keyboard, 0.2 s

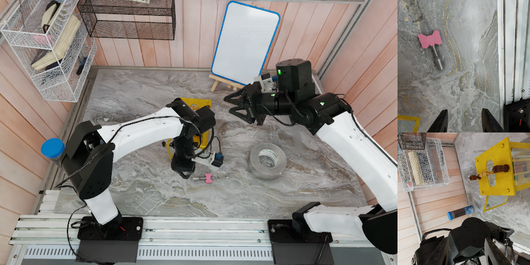R 102 516 425, -78 50 38, 44 87 -22, 37. L -20 718 310, 6 97 -23, -17 -21 -96, 37. Camera 839, 2 84 54, 100 -2 0

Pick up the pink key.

R> d1 r1 L> d9 f34 s3 i4 q3
